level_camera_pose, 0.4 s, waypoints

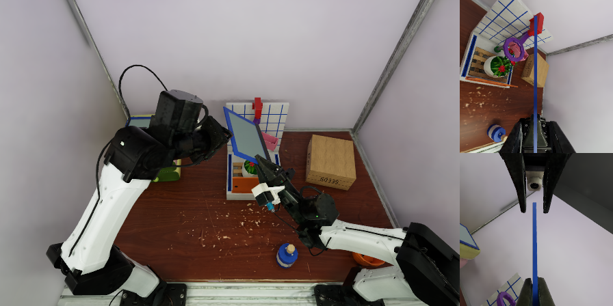R 68 505 385, -64 -46 61, 65 -76 10, 4. L -20 430 397, 54 57 62, 65 -75 12, 28. Camera 883, -1 78 63, 100 1 0
R517626346436454561565424510004 L495608349554557562565425512028

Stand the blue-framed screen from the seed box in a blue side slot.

R517626346436454562564424511000 L500613356557555562564424509028
